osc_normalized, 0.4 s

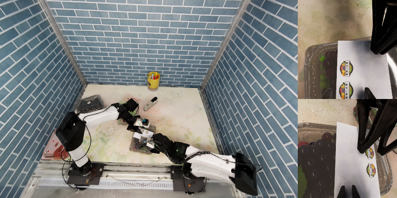R 157 -68 111, 52 56 -64, 85 -28 45, 7. L 222 -17 115, -19 -61 -77, -95 30 0, 39. Camera -135 -52 866, 64 -1 -77, 2 -100 3

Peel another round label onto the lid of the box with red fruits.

[-0.003, 0.001, 0.000, -0.001, 0.000, -0.008, 0.85, -0.003, 0.000, -0.052, 0.013, 0.029, -0.002, 0.16]
